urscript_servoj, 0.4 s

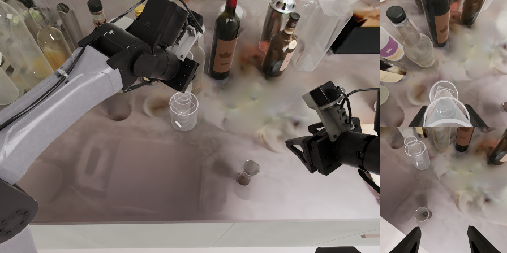R joints 1 52 59 -56 -19 -22, 244 -243 235, 60 35 -72, 51 -86 0, 61. L joints -37 111 111 -49 0 -1, 415 -7 234, 52 -39 -76, -60 -80 0, 46. Camera 3 3 702, 49 -4 -87, -3 -100 3
servoj([0.0170, 0.9021, 1.0262, -0.9854, -0.3372, -0.3831]) # right
rq_move(87) # right
servoj([-0.6528, 1.9459, 1.9441, -0.8542, -0.0012, -0.0191]) # left
rq_move(127) # left

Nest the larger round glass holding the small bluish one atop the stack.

rq_move(85) # right
servoj([-0.6532, 1.9529, 1.9597, -0.8807, -0.0150, -0.0371]) # left
rq_move(253) # left
